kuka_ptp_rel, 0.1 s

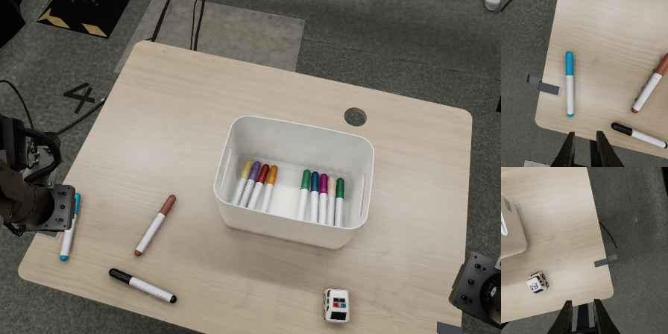R joints -14 72 79 -76 -1 -2, 255 -289 234, 36 -8 -93, -20 -98 1, 22. L joints 26 72 59 -62 2 11, 229 334 136, 24 8 -97, 26 -97 -2, 22. Camera 61 -35 807, 44 12 -89, 27 -96 0

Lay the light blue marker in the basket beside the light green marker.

R: GRIP(21.3)
L: PTP_REL {A1 1.99, A2 0.83, A3 -2.01, A4 2.69, A5 0.34, A6 1.35}
L: GRIP(21.3)
